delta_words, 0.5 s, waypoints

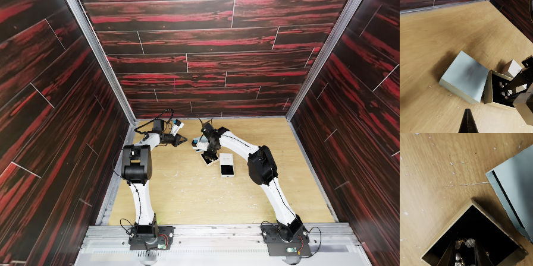R 24 851 512, -26 96 8, 32 1 95, 23. L -107 792 593, 81 51 30, 54 -43 -72, 0. Camera 892, -2 78 63, 100 3 0

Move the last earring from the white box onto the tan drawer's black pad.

R down 9 away 2 cw 1 close 1 L right 0 tipaway 0
